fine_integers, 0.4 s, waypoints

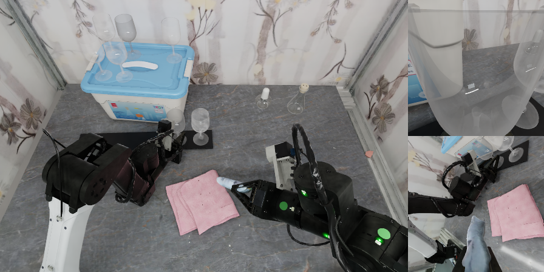R 207 -71 217, 49 70 -51, 16 -65 -75, 21. L 481 97 40, 91 -40 -15, -40 -92 0, 33. Camera -6 -2 712, 58 2 -81, 2 -100 -1
20704,-7073,21690,-21765,956,-6693,2077,48070,9711,3961,21520,-4457,18487,3268

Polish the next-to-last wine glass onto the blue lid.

20705,-7072,21679,-21759,944,-6698,0,48070,9711,3961,21520,-4457,18487,0
